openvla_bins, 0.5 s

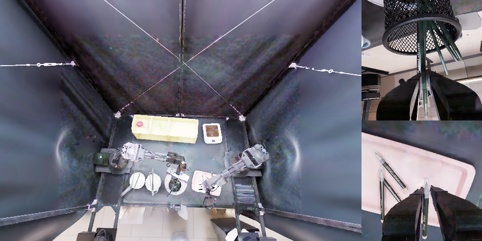R 172 487 1059, 0 52 85, -99 9 -5, 5. L -48 450 1007, -25 89 38, 91 35 -22, 5. Camera 1248, 2 -44 -90

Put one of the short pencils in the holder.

128 128 129 128 128 128 0 129 128 130 128 128 129 84
